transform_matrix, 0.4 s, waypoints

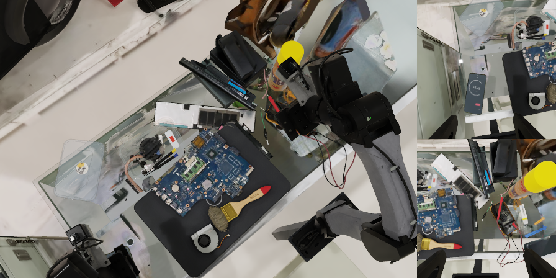R 276 -276 302, 46 -1 -89, 0 -100 1, 92. L 268 242 276, 40 -5 -91, -13 -99 0, 66. Camera 161 59 1133, 20 -16 -97, -62 -78 0
right matrix: 0.886 -0.005 0.463 0.276 0.000 -1.000 -0.011 -0.276 0.463 0.010 -0.886 0.302; gripper: 0.092
left matrix: 0.905 -0.134 0.405 0.268 -0.123 -0.991 -0.053 0.242 0.408 -0.002 -0.913 0.276; gripper: 0.066

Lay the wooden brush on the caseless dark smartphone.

left matrix: 0.759 -0.578 0.300 0.244 -0.578 -0.810 -0.099 0.158 0.300 -0.098 -0.949 0.232
